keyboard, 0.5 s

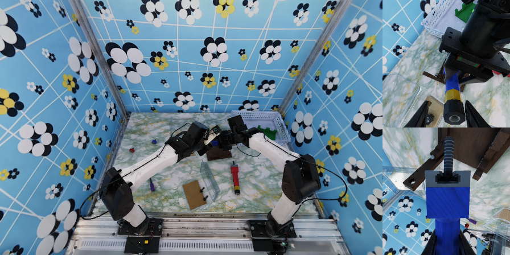R 119 734 493, -63 73 26, 23 50 -83, 26. L 77 659 457, 50 65 58, 54 29 -79, 43. Camera 896, 0 77 64, 100 0 0

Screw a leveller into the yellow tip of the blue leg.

R> d1 f1 x26 L> d2 r1 s2 k5 q7 l6
